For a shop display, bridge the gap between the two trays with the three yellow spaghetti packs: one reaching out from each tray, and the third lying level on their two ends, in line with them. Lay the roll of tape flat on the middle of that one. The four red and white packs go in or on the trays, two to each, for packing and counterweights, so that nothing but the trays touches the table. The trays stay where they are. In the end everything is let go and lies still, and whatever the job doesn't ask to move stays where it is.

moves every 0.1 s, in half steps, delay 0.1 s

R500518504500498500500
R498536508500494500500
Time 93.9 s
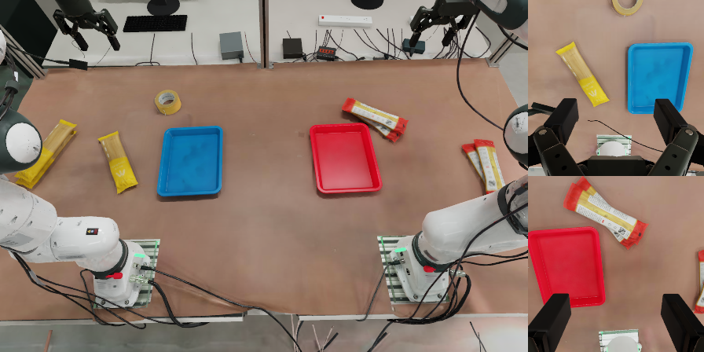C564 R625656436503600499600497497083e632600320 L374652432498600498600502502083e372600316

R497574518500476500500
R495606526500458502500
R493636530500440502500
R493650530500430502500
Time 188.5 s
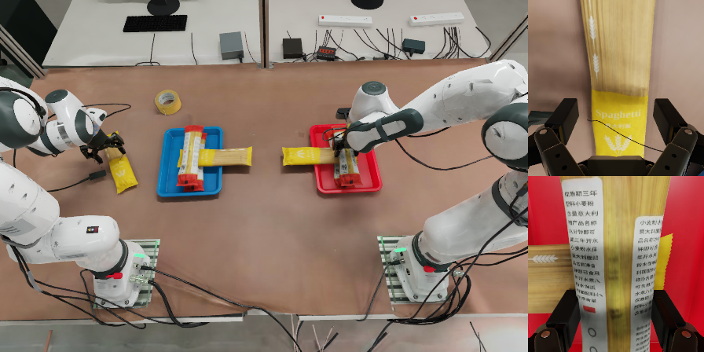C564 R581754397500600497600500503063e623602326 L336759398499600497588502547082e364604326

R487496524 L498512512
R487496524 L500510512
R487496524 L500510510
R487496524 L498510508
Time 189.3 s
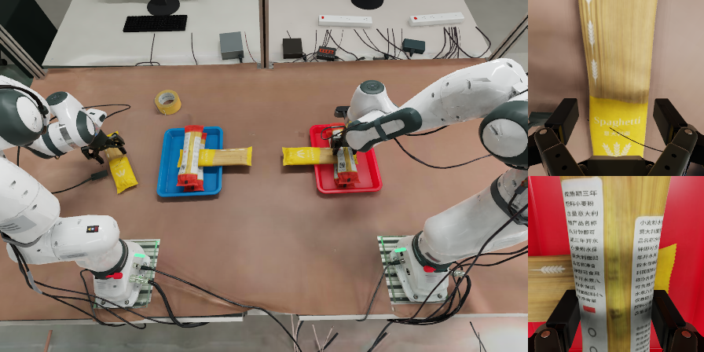C564 R579754400500600499600501502063e623603328 L336761400500600499588500548082e364605328

hold
R502496498
R502496498
R502496498
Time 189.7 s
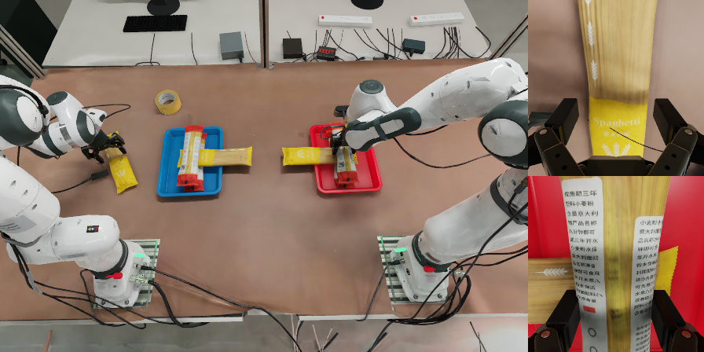C564 R579754400499600499600501502063e623603328 L336761400500600499588500548082e364605328

R502496498
R502496498
R502496498
R502496498
R502496498
R502496498
R502496498
R502496498
R502496498
R502496498
R502496498
R502496498 L502508498
R502498498 L502520498
R502498496 L502530498
R502500496 L502538498
R502500496 L500542498
R502500496 L498540500
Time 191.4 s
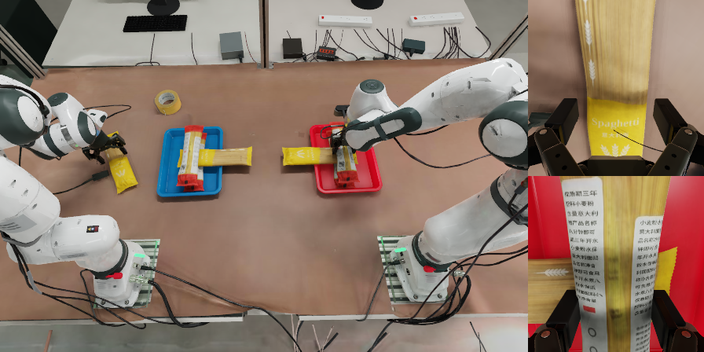C564 R579753400499600500600501502063e623603328 L337762400501600500588500548082e364605329

R502500496 L496538500
L496536502
L494536502
L494536504
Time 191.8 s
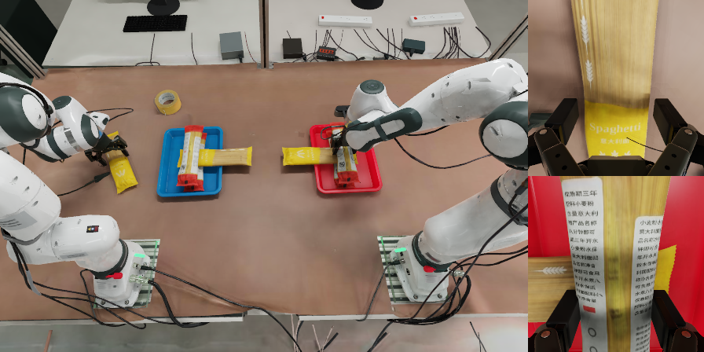C564 R579753400500600500600500502063e623603328 L337765399500600499588500548082e363607332

L494530504
L494526504
L496520506
L496518506
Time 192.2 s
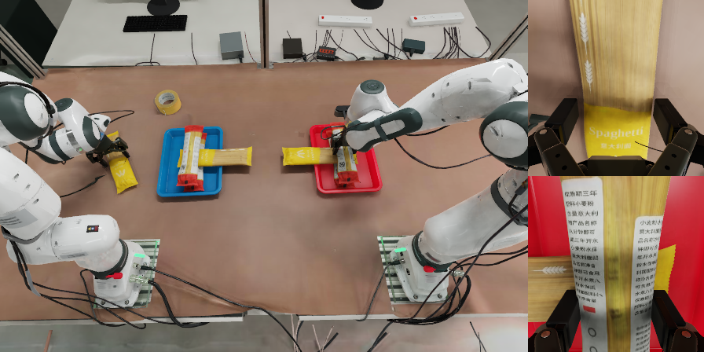C564 R579753400500600500600500502063e623603327 L337767399500600499588500548082e363608333

L496516508
L496516508
L496516506
L496514506
L496510504
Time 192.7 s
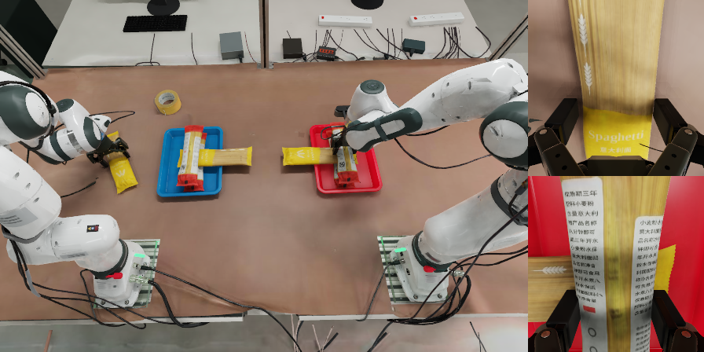C564 R579753400500600500600500502063e623603327 L336769399500600499588500548082e363608334

L498504504
hold
L502494500
L502494498
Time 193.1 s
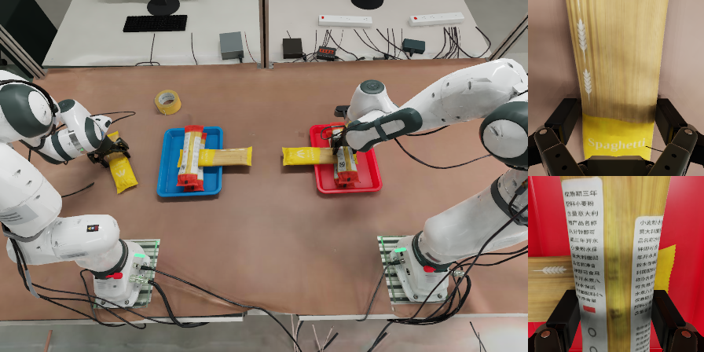C564 R579753400500600500600500502063e623603327 L336770400500600499588500548082e362609336

L502494496
L502494496
L502494496
L502494496
L502494496
L502494496
L502494496
L502496496
L502496494
L502498494
L502500494
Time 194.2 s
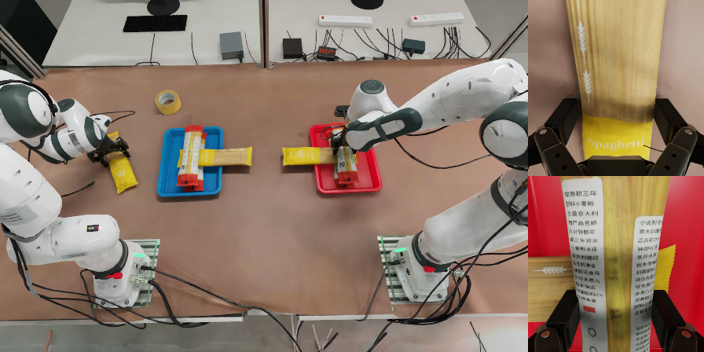C564 R579753400500600500600500502063e623603327 L336769400500600500588500548082e362609336

L502500496
hold
hold
hold
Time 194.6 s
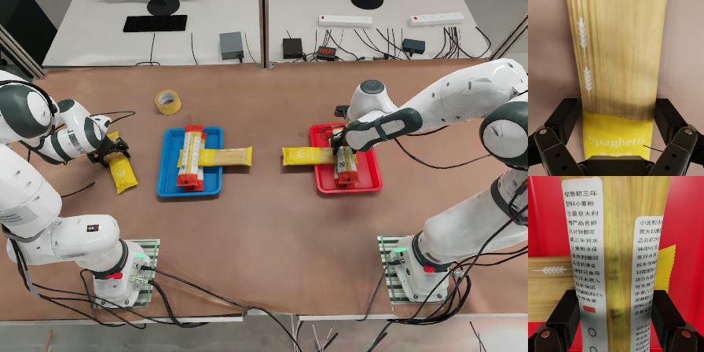C564 R579753400500600500600500502063e623603327 L336769400500600499588500548082e362609335

hold
R500500500500500500520 L500500500500500500460
R500500500500500500520 L500500500500500500460
R500500500500500500520 L500500500500500500460
R500500500500500500516 L500502500500500500460
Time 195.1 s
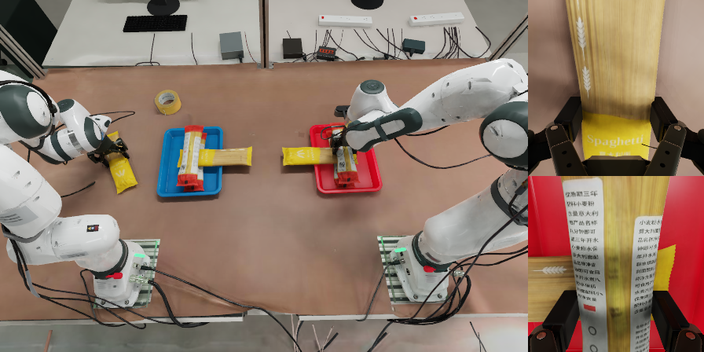C564 R579753400500600500600500502072e623603327 L336769400500600499588500548070e362609335

R500504498500500500505 L498502500500500500460
R500508496 L498502500500500500460
R500510494
R500510494
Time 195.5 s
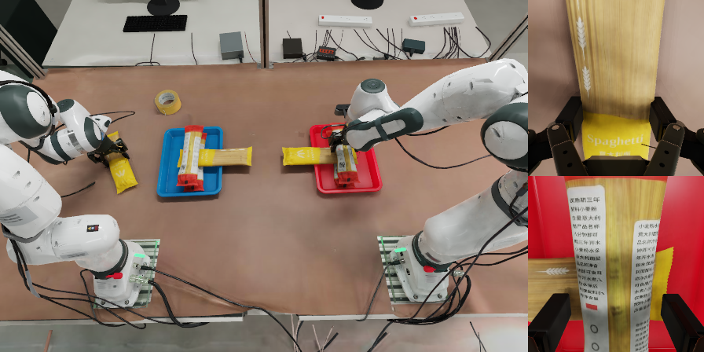C564 R579752401500600501600500502082e623602327 L336769400500600499588500548069e362609335

R500510494
R500510496
R498508498
R498506500
R498488502 L498484500
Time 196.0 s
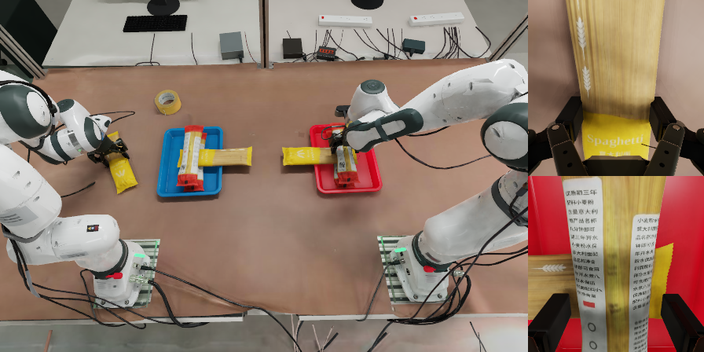C564 R580753400500600500600500502082e623602326 L336769400500600499588500548069e362609335

R498468504 L498466500
R500422504 L504418500
R504376504 L508372502
R532338503 L530330505502504502490
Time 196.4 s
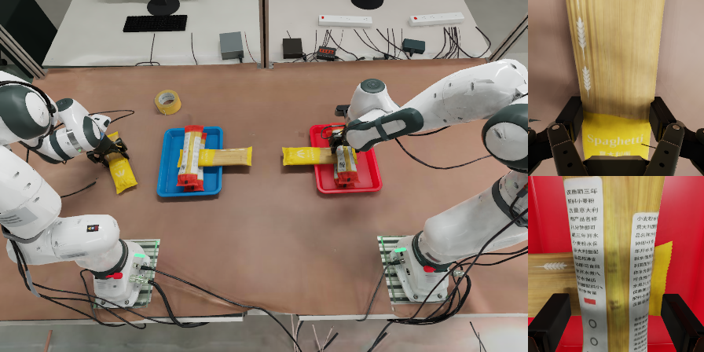C564 R580750399500600499600500501082e623602324 L337767399501600498588500548069e363607332

R562318502 L552304506504504504490
R596336498 L596322502504518504490
R618360497 L630354495506532504490
R618398493 L658408492504552504490
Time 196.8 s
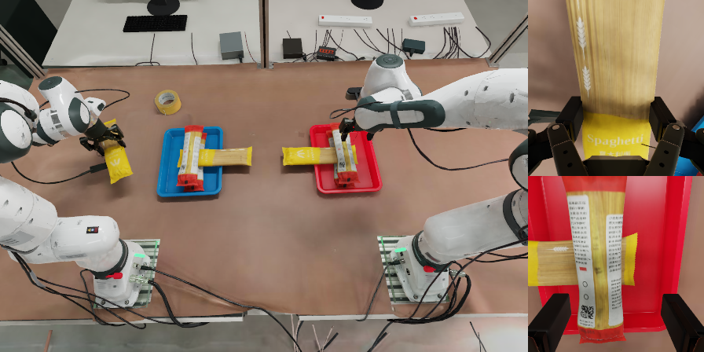C564 R587728400501600499600499502082e627598307 L345744401503600498590498543069e367600315

R609428488 L670450493504564506490
R589450488 L670476495504574508490
R575460487500498506500 L666486501504578508490
R561466488 L664486507504580506490
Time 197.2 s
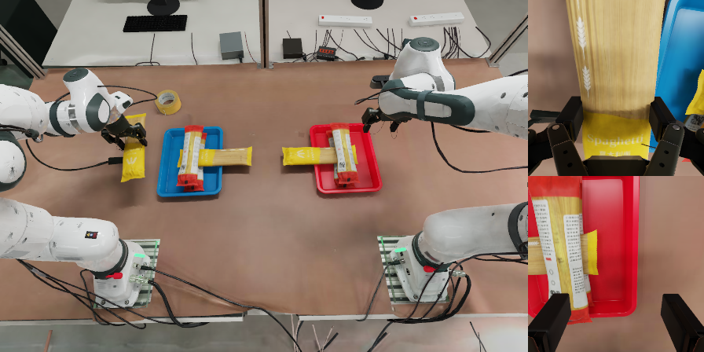C564 R604717400502600500600498501082e630597296 L373737398503600498599497512069e371597304

R552468490 L662482510506580504490
R544472492 L663482516506580504490
R540474492 L667482523506580502490
R534476491 L673484527504580502490
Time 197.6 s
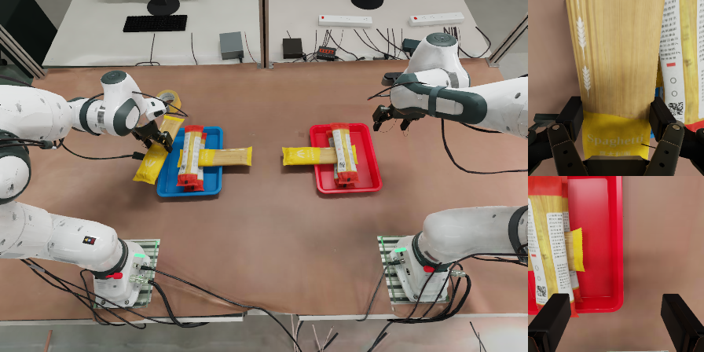C564 R611714400501600499600499501082e631597293 L398737396501600498596498471069e375598304

R532478491 L677488529504580502490
R528478491 L681490529502580502490
R526480491 L683492531502580504490
R520482491 L683492531502580504490
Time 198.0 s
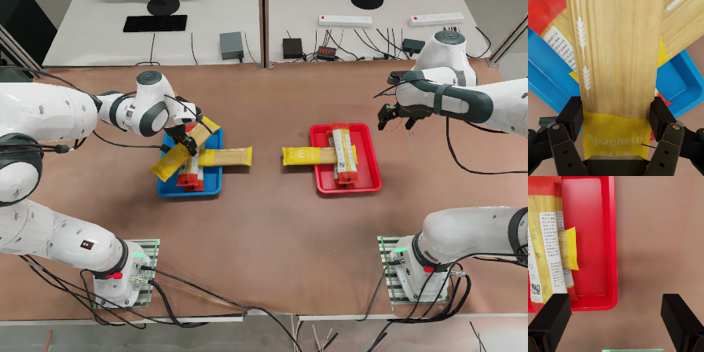C564 R614713400500600499600500501082e632597291 L424736395502600499576498435069e380599309

R516484493 L683494533504580504490
R512486492 L683494533504580504490
R510486492 L683494533504580504490
R510486492 L685494533504578504490
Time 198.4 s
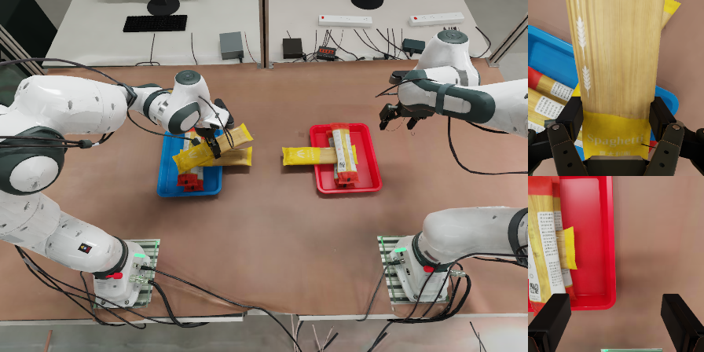C564 R615712400500600499600500501082e632597291 L451736395501600498543498410069e387602317

R510486492 L689494536504576502490
R510486494 L683498535504560502490
R506490494 L675504535504546502490
R502496496 L653516536504526504490
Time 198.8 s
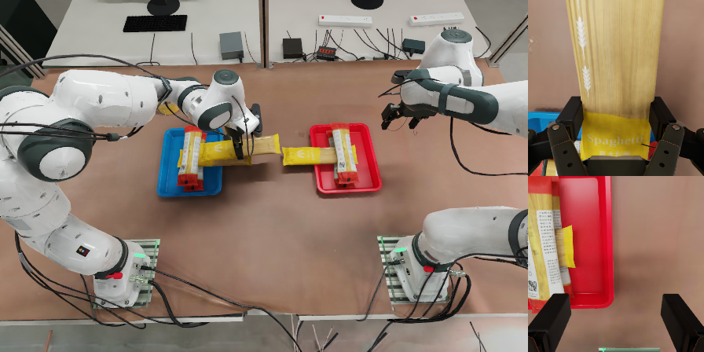C564 R617711399500600500600500502082e632598289 L476736394501600498508498400069e396609327

R498500498 L633526535504514504490
R496502500 L603538536506506504490
R494504502 L579544537506500504490
R494502504 L553544536508496504490
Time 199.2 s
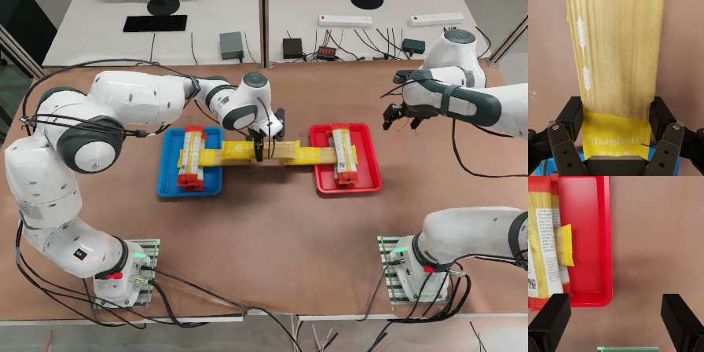C564 R617710399500600500600500502082e632598287 L494741394501600497498497400069e405617335

R496502504 L535542535508494504490
R496502504 L523534535510494502490
R498502504 L519528535510496502490
R498502504 L519520533512496500490
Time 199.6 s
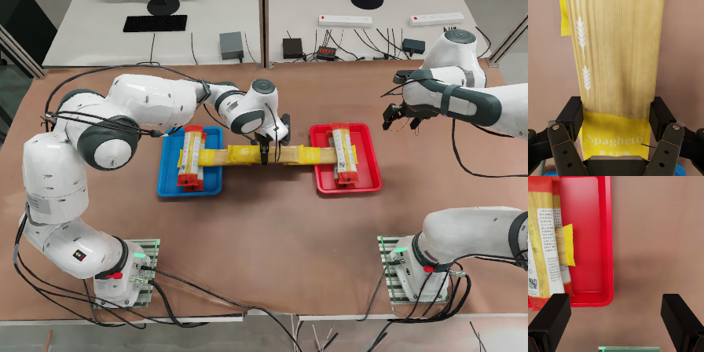C564 R617710398499600500600501502082e632598287 L498749395500600495498495400069e409623340

R498502504 L519516531512496500490
R498502504 L519512531512496500490
R498502504 L519510529512496500490
R498502504 L517504529512496502490
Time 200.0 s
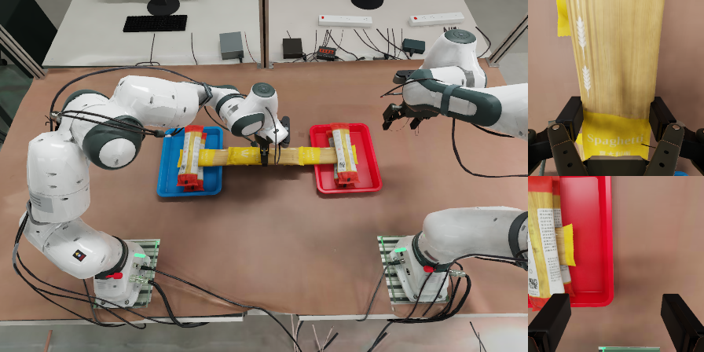C564 R617710398499600500600501502082e632598287 L498752395500600495498495400069e410625341

R498502504 L517502529510496502490
R498502504 L517502529510496502490
R498502504 L517502529510496500490
R498500504 L517502529510496500490
R498500506 L515502529510496502490
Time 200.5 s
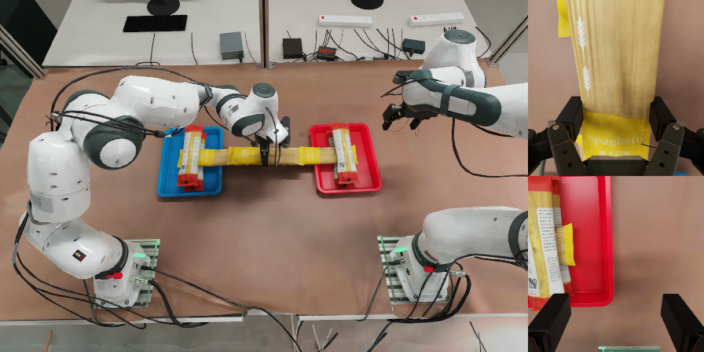C564 R617711398499600500600501502082e632598288 L498753396500600496498496400069e411625341

R498498506 L515502525508496500490
R498498506 L511502516506498500490
R498498504 L508502508
L502502504
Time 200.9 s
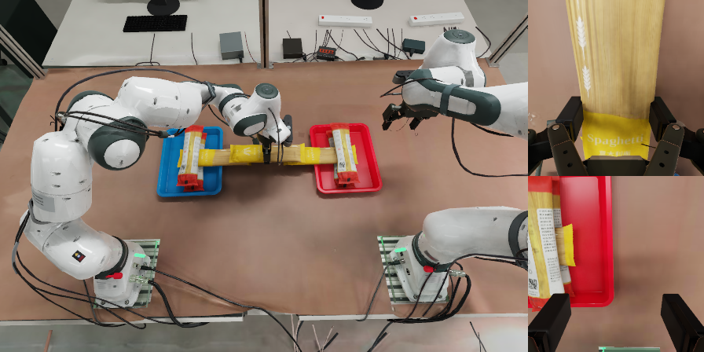C564 R617711399499600500600501502082e632598288 L500753399499600499499499400069e412626341

hold
hold
hold
hold
L496500498500500500514
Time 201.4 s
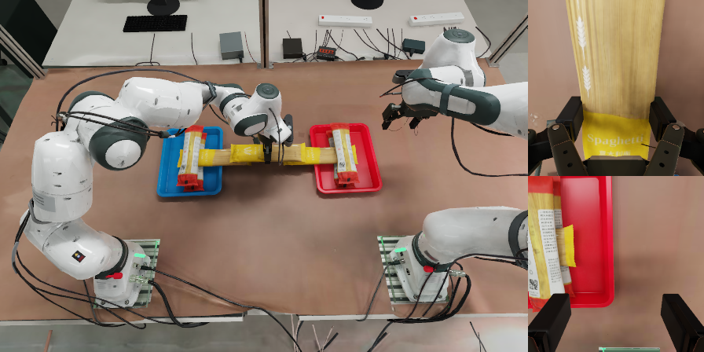C564 R617711399499600500600501502082e632598288 L500753399499600500500500400069e412627341

L496500498500500500514
L496500498500500500514
L496500498500500500509
L494502496
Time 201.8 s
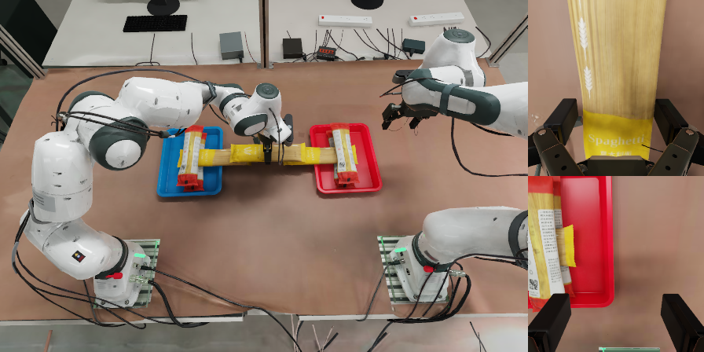C564 R617711399499600500600501502082e632598288 L501753399500600500500500400083e412627341

L496502496
L496502494
L496502494
L496502496
L496500496
hold
L498480498
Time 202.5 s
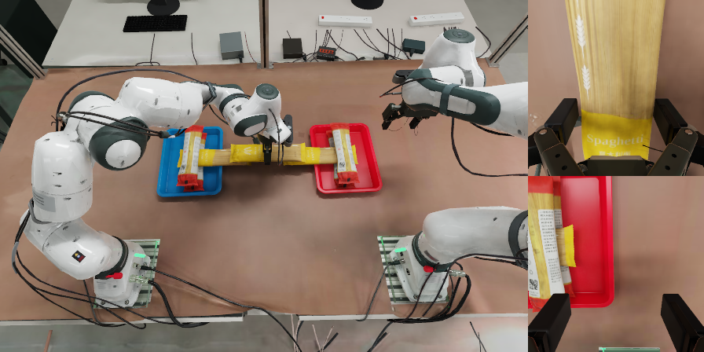C564 R617711399499600500600501502082e632598288 L500753399499600500500500400082e412626341

L498460500
L486422507
L469390513
L423394535496496502500
L382412553494496502500
